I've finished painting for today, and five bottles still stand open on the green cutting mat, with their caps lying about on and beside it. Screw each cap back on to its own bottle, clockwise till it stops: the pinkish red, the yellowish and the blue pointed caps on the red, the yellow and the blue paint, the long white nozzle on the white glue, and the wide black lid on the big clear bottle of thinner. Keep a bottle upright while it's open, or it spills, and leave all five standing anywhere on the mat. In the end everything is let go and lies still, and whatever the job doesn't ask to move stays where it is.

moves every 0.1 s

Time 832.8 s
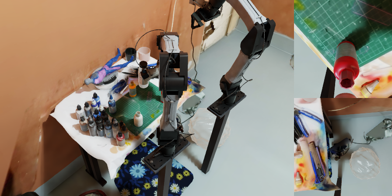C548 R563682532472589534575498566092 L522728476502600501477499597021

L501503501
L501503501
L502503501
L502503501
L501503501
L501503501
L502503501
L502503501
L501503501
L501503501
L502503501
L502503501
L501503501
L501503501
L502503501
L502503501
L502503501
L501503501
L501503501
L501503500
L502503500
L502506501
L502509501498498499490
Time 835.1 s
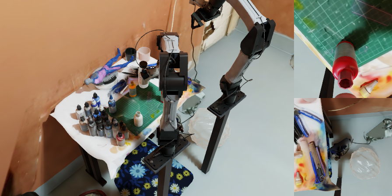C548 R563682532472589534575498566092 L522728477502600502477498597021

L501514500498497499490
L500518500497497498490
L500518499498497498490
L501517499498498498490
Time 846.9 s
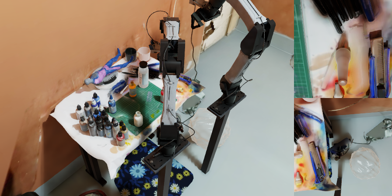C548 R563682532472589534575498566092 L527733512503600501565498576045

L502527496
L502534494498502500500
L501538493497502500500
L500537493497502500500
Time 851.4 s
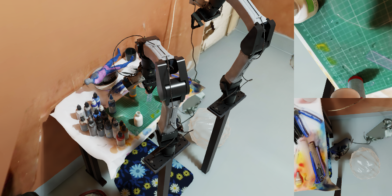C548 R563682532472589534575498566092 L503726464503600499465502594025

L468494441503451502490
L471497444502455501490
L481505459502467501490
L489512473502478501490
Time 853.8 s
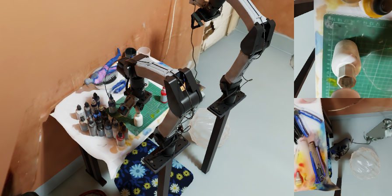C548 R563682532472589534575498566092 L492731442502600502419501559025

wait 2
L499501501501500502490
L499504501502501502490
L500510500
L502516498500501501490
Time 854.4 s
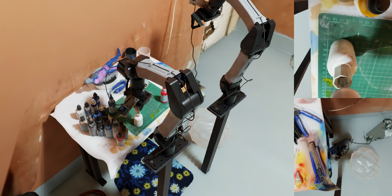C548 R563682532472589534575498566092 L491733443500600505419497559025

L502518497498501500490
L503518497
L502515498
L503513497497501499490
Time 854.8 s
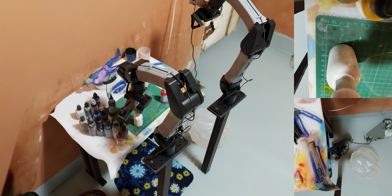C548 R563682532472589534575498566092 L491737442499600505419497559025

L504515495496501498490
L505518493495500497490
L506519491493500496490
L507517490493501495490
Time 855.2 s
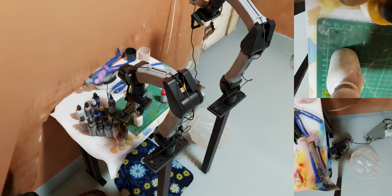C548 R563682532472589534575498566092 L492739442500600504419498559025

L507514490494523496490
L508514490494545496490
L508514489494563496490
L508514489494572496490
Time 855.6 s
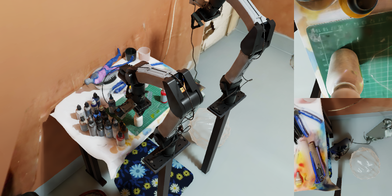C548 R563682532472589534575498566092 L492740442501600503439498579025

L508514489494545496490
L507513490494516496490
L507513490494502496490
L507513491494499496490
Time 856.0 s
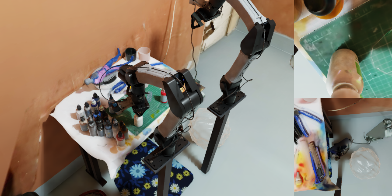C548 R563682532472589534575498566092 L492740442501600503466498594025

L507513490494521496490
L507513489495543496490
L507513489495561496490
L507513489495571496490
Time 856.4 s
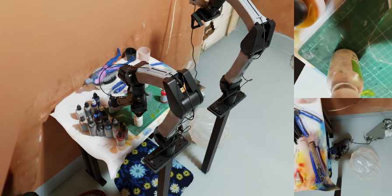C548 R563682532472589534575498566092 L493740441502600502501498600025

L507513489495575496490
L507513489495577496490
L506511491496578496490
L504509493497579496490
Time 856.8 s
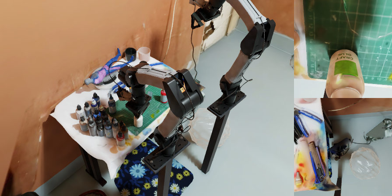C548 R563682532472589534575498566092 L493741440502600498567500574025

L504509494498579496490
L504509494498579495490
L504509494497579495490
L505509495497579495490
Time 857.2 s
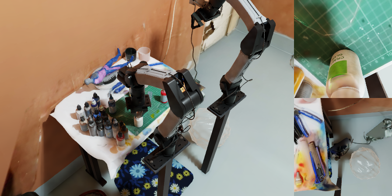C548 R563682532472589534575498566092 L493741439501600497600499510025

L507512493496565494490
L509515490495551493490
L511517487493539492490
L513520485492534491490
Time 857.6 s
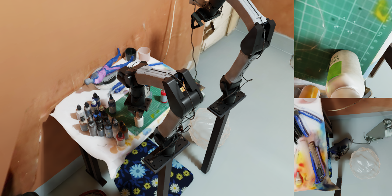C548 R563682532472589534575498566092 L493741438500600497593499462025

L512520485492531491490
L512519486493530491490
L513519486493530491490
L513518487493529491490
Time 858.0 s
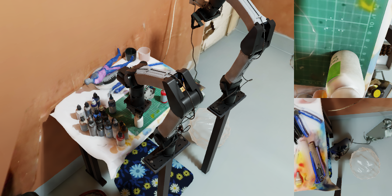C548 R563682532472589534575498566092 L492741438499600497582499443025

L513518488493529491490
L513518488494530491490
L513518488494530491490
L513518488494530491490
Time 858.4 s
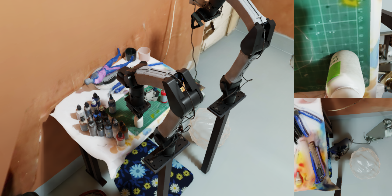C548 R563682532472589534575498566092 L492741438499600497566499425025

L513518488493523492490
L513518488493516492490
L513518488493511492490
L514518488493508492490
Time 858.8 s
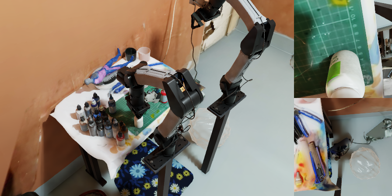C548 R563682532472589534575498566092 L491741438498600497555499416025

L514518488493507492490
L514518488493506492490
L514518488492506492490
L514519488492505492490
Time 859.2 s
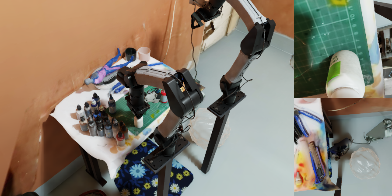C548 R563682532472589534575498567092 L491741438498600497554499416025

R497505496497499499500 L510514490495503494490
R494511491494499498500 L508509491497500495490
R487527479487496494500 L504504495499500497490
R481542469480495491500 L500499500501500499490
R478555462476494486500 L500500500501501499521
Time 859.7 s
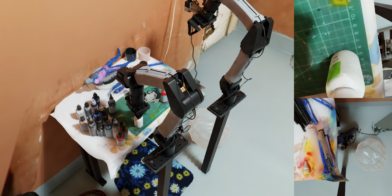C548 R560687526474593524571501571092 L491741438499600498555499416025

R477559460475495483500 L501500500500501499521
R477560458476495480460 L497488504502500501513
R478560458478496477460 L493476507504499503500
R479559457481496475469 L490464504506489505515
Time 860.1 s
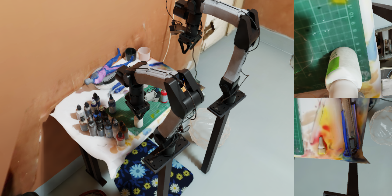C548 R550706513493600496563507577053 L491739437499600498555499417044

R481558457484496473486 L489459498508480506515
R479553462489496474493 L488462488509464506507
R476549467492497476500 L486466482510452506500
R487546476496499481500 L485469479511444505500
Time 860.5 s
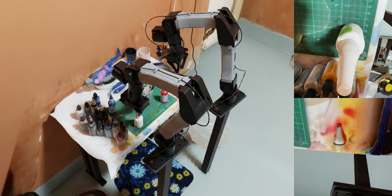C548 R541724500522596481557503582040 L488727433492600504578509438059

R496543483498500485500 L485470477512441505500
R502530491500501491500 L485470477514439505500
R506522494499501493500 L486470476515439505500
R505513498500501496500 L486469476516439505500
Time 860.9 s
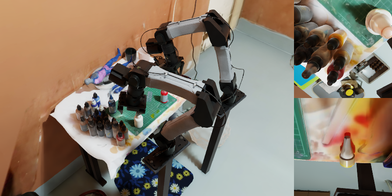C548 R539735496532592479557499582040 L484717423480598508598520507059

R505508500 L486469476516439505500
R504507500 L486469477518439506500
R504506500 L486469476519439506500
R504506500 L487469475520440507500
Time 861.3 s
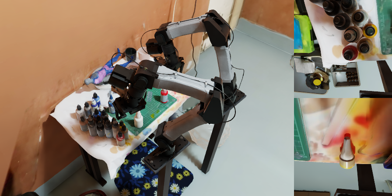C548 R539735495532592479557499582040 L479708414467594506571520567059

R504506500 L487469476521441508500
R504506500 L487472478521444508500
R504506500 L487473479521447509500
R504505500 L491486484517459506500
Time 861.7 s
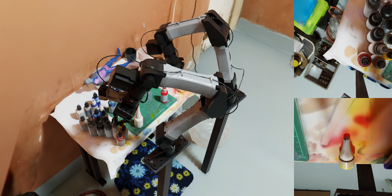C548 R540736495533592478557498582040 L475701405457590501520508598059

R503503500 L494497489513470503500
R501502500 L496502496508483500500
L496504501504493499500
L497504502502498498500
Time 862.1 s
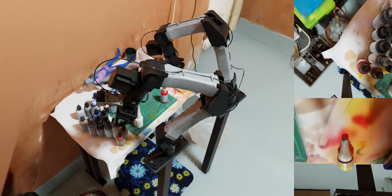C548 R540737495534592479558498582040 L474700403455589499500501600059

L497504502
L497504502
L498504502
L498503502
L498503502
L498504502
L498503502
L498504502
L497504502
L498504502
L498504502
L498504502
L498504502
L498504502
L498503502
L498503502
L498502502
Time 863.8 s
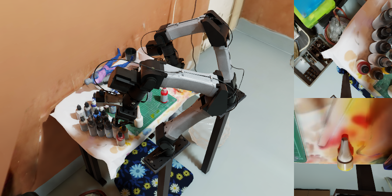C548 R540737495534591479558497582040 L474701403456590499500501600059

L499502501
hold
hold
L499501501
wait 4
R501502499499499501500
R502505498499498502500
R506516496499497501500
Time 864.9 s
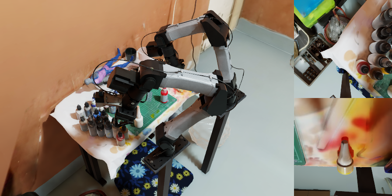C548 R540739495534592479557497582040 L474701403456590500500500600059

R508524495499496500500
R510525494498495500500
R510523495498495499500
R508518496499496499500
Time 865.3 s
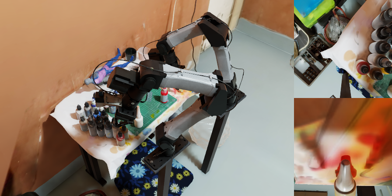C548 R543748494535591479555498583040 L474701403456590500500500600059

R506514497499497500500
R503508498
R502505499
R501502500
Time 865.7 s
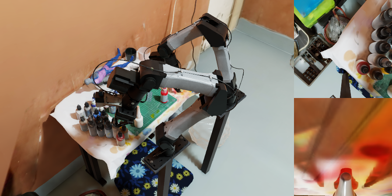C548 R544751493535591479555498584040 L474701403456590500500500600059

R501501501499500500500
hold
hold
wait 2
R500500501500500500469
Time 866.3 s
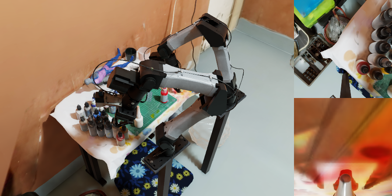C548 R544751493535591479555498584032 L474701403456590500500500600059

R500500501500499500469
R500500501500499500486
R499500501500500501488
R499500501500500501488
R500499501500500500488
R494488503501500503490
R488477505502500506490
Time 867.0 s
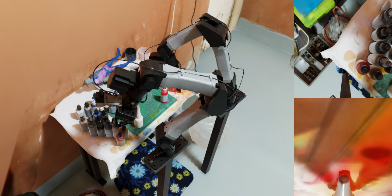C548 R544751493536591479554498584022 L474701403456590500500500600059

R487458505503499508490
R487442505503499510490
R488434501506498512490
R488435497509497513490
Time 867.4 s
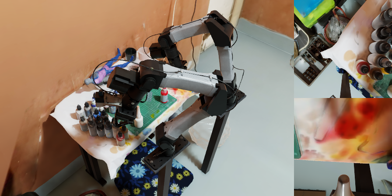C548 R544738493534592480554499584022 L474701403456590500500500600059

R494457477518491513490
R499478460526486514490
R502496443532484523490
R502506439534485531490
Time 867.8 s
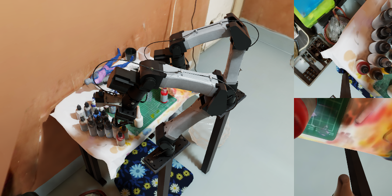C548 R543732475514599510533486594022 L474701403456590500500500600059

R492508447526490541490
R482508457518494548490
R462507477510497551490
R447506491507497551490
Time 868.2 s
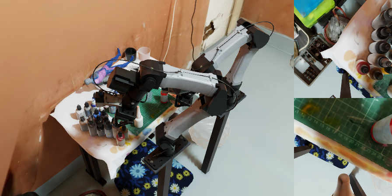C548 R533739455457588518525492596022 L474701403456590500500500600059

R438508506509500548490
R440512512512501543490
R456521514515503530490
R473529516516505518490
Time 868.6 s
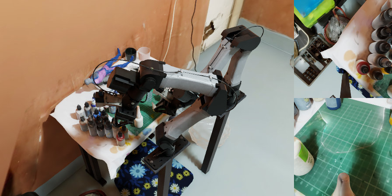C548 R512744453418553519526506596022 L474701403456590500500500600059

R488523515513505508490
R496515514509504502490
R500504510505503501490
R499498506502502502490
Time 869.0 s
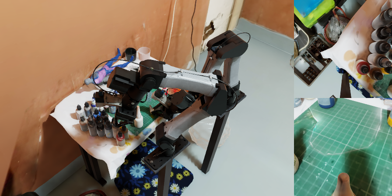C548 R510750455416548524528499596022 L474701403456590500500500600059

R500497504501502501490
R499497504
R499497504
R499497504
R499497504
R499497504
R499497504
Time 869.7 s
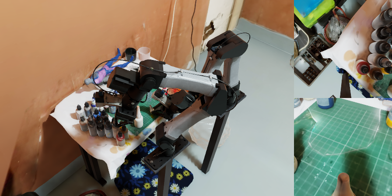C548 R510750455416548525528499596022 L474701403456590500500500600059

R499497503
R499497501
R499497500
R499497499
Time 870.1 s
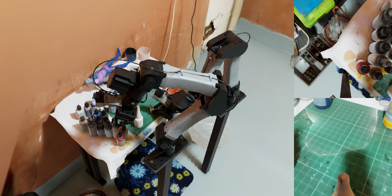C548 R510750456416548526529498596022 L474701403456590500500500600059

R499497499
R499497499
R499497499
R499497499
R499497499
R499497499
R499497499
R499497499
R499497499
R499497499
R499497499
R499498499
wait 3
R499501498
R500503497500499501490
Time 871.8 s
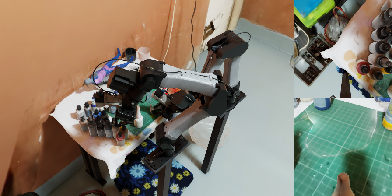C548 R510749456416547526529499596021 L474701403456590500500500600059

R499507497
R500511498
R503518500
R504518500502500498490
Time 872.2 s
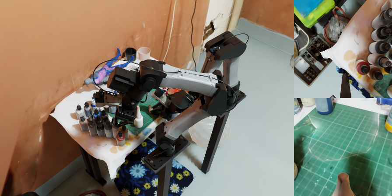C548 R509750455414545526529501596021 L474701403456590500500500600059

R504516500502500498490
R506516501502500497490
R506514501502500497490
R505513502502500497490
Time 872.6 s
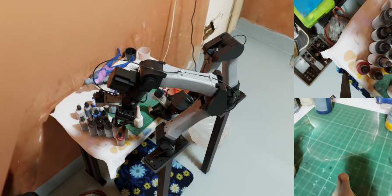C548 R508751455414545526530501595021 L474701403456590500500500600059

R506512502502500497490
R506512501502499497490
R505512501502499497490
R506512501502499497490
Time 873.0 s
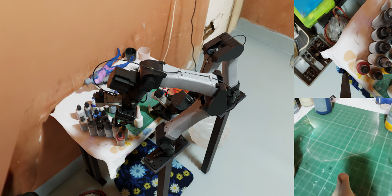C548 R508751455414544527530501595021 L474701403456590500500500600059

R506512501502499496490
R506513501502500496490
R506512501502500496490
R506512501502499496490
R505511501502499497490
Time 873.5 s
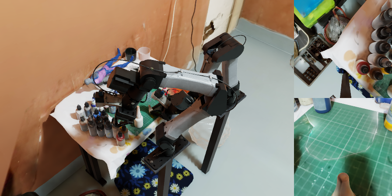C548 R509751456415545527531501595021 L474701403456590500500500600059

R505511500502499497490
R505511500501499497490
R505511501501499497490
R505511500501499497490
R505511500501499497490
R505511500501499497490
R505511500502499497490
R505511500502499497490
R505510500501499497490
R504509500
